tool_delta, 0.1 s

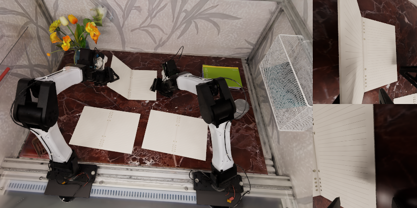R 17 830 601, -48 81 33, 85 52 -6, 64. L -197 749 614, 50 73 46, 84 -54 -5, 40. Camera 860, 2 85 53, 100 -2 0

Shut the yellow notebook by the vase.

R504495501502502499499 L501497497500500498490
